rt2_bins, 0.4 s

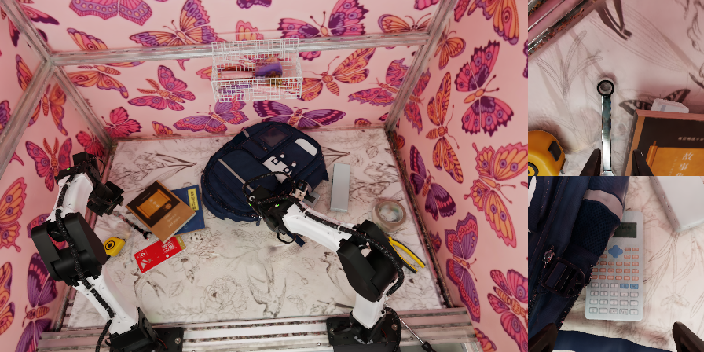R 335 -134 91, 49 -30 -82, -56 -82 -3, 93. L 401 446 80, 14 5 -99, 81 -58 8, 25. Camera -96 -45 983, 54 -1 -84, -5 -100 -3

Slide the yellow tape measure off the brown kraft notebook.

0 127 130 128 128 129 127 0 128 129 128 126 129 129 188
